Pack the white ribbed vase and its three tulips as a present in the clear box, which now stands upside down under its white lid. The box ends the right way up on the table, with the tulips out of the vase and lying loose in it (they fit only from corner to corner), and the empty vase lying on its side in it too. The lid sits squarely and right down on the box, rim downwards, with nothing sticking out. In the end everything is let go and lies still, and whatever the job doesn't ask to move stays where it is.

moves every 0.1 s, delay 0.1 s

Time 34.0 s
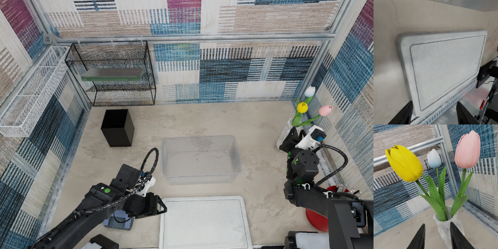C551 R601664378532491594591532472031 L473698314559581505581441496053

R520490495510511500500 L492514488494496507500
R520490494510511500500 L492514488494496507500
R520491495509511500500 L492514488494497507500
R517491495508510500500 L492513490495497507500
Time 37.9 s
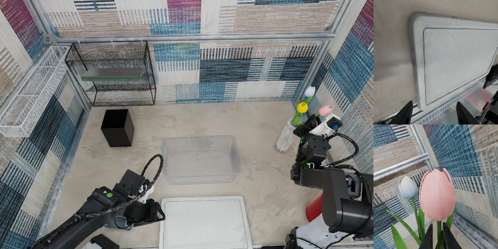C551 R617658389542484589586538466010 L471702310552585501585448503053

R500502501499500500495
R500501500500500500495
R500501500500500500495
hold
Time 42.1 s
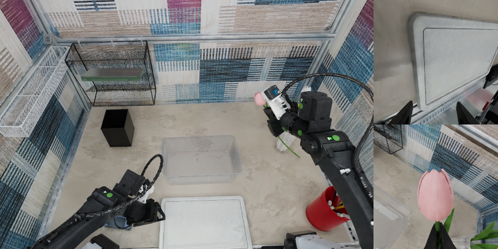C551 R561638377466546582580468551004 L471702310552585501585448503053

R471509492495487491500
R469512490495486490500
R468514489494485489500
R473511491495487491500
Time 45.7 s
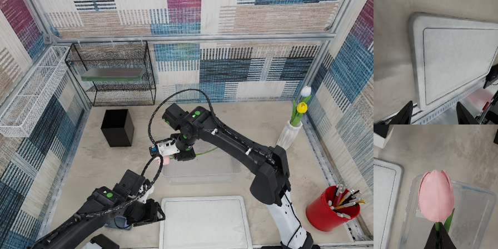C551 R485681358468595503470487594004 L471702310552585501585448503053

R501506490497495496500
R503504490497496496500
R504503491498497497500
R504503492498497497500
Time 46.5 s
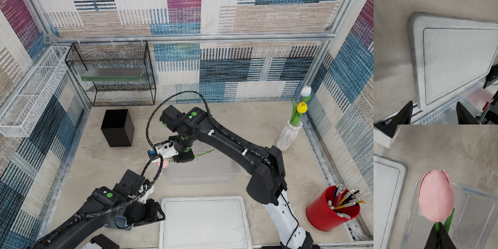C551 R484682356471596500466489593004 L471702310552585501585448503053

R501502498
hold
hold
hold
hold
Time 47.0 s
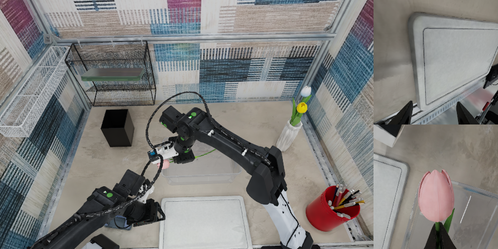C551 R485683356472596500466490593004 L471702310552585501585448503053

hold
hold
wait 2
R500503501498500503500
R500507501495500506500
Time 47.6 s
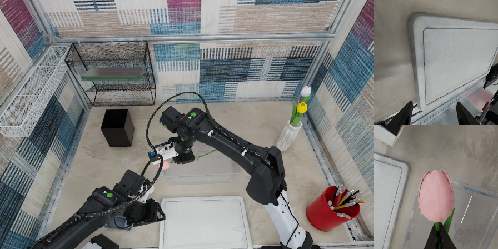C551 R485684355472596499465491593004 L471702310552585501585448503053

R500510502494500508500
R499505505495500511500
R500501509497500511500
R501499510498500510500
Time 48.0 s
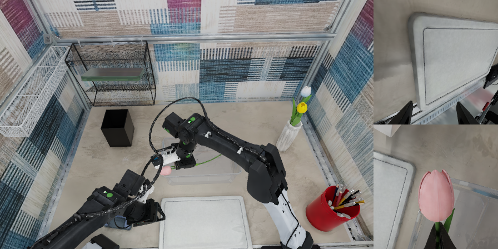C551 R486694354470595488466501594004 L471702310552585501585448503053

R502500511499499507500
R504505510500498504500
R504511508500497499500
R504520506499497495500
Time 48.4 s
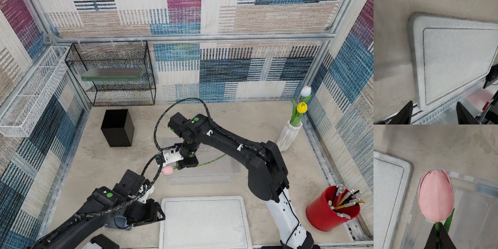C551 R488696356468594486466502594004 L471702310552585501585448503053

R503525505499498493500
R504525505500498491500
R505520506502499491500
R504515507503499492500
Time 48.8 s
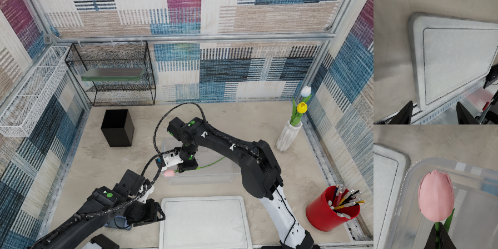C551 R488705356474595483465507593004 L471702310552585501585448503053

R503508505503499494517
R502503504503499496517
R502499504502499497511
R502498504502499498500
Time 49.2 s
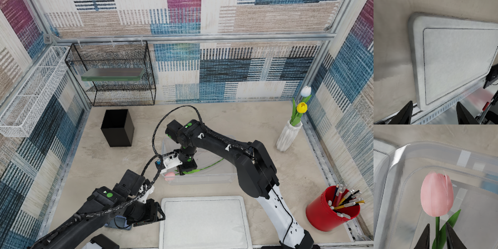C551 R488708357478596483464508593019 L471702310552585501585448503053

R502498504
R503500503
R506484505
R508469506
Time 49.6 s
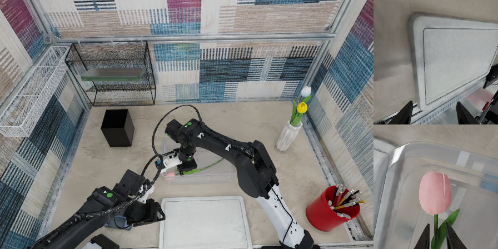C551 R489707357479596484464507593019 L471702310552585501585448503053

R513455510502502500500
R520449512502503501500
R530459515504509503500
R536465520507514506500
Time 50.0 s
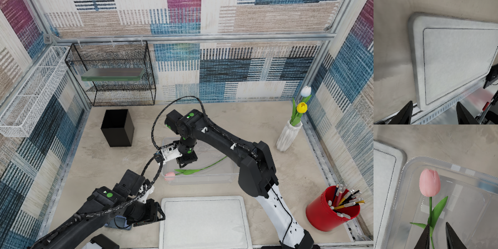C551 R490695361477596487465504594019 L471702310552585501585448503053

R538468522510517510500
R532464527515519514500
R527464530519520517500
R525468530520521518500
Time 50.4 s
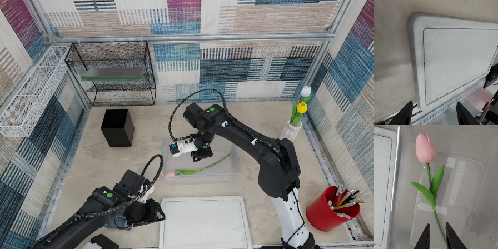C551 R504690364472596495478499598019 L471702310552585501585448503053

R524470529520521518500
R524470530521521519500
R524470530521521519500
R525470529522521519500
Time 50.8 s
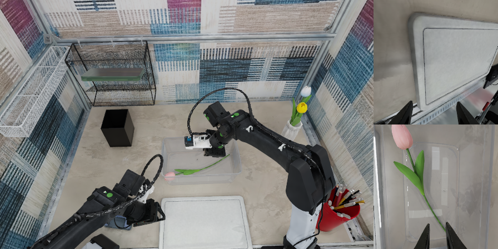C551 R516686368461590517500482598019 L471702310552585501585448503053

R525469528522520519500
R526468527523520520500
R527468527523520520500
R528467526523520520500
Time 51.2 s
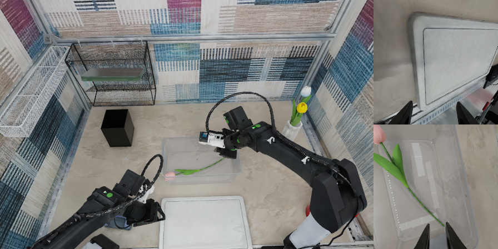C551 R526683372455581538521469593019 L471702310552585501585448503053

R528465526523520520505
R529464525524520519505
R530463524524520519500
R532463522525520519500
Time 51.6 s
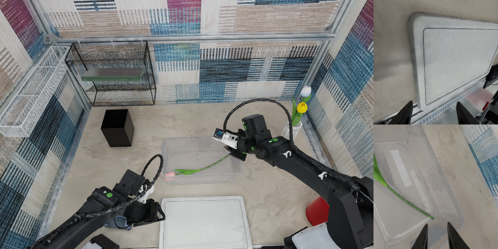C551 R535681375454570555540461583024 L471702310552585501585448503053

R533462521525520520500
R535461520525520520500
R536458519526520520500
R537456517527519520500
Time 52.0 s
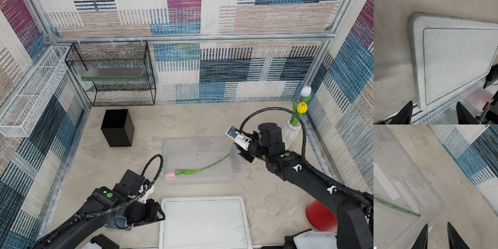C551 R546679378458555573559456567024 L471702310552585501585448503053

R539455514527519519500
R540454512527519519500
R542453510527519519500
R543454507528519519500
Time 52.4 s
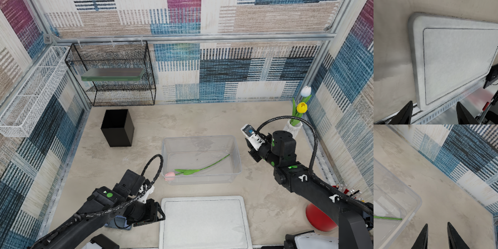C551 R558676380467537587576456548024 L471702310552585501585448503053

R545454504528519518500
R546453501528519518500
R548452498529519518505
R550453496529519518505
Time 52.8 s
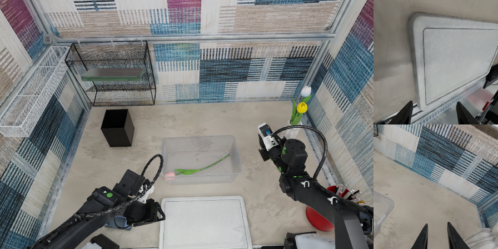C551 R573672382482517597590462523026 L471702310552585501585448503053

R548457493528518517500
R543462492525516515500
R536463490523514513500
R524466491520509509500
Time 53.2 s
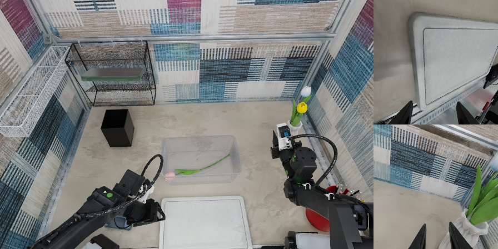C551 R584669381496503600595470504028 L471702310552585501585448503053

R521469491518508508500
R520474490516507507500
R521477489515508507500
R519478489514507506500
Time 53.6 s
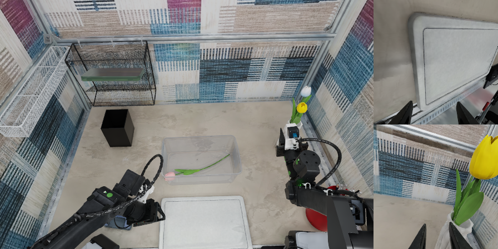C551 R591665380504493600597476494028 L471702310552585501585448503053

R517478490513506505500
R516478490513506505500
R516480490512506505500
R515482489511506505500
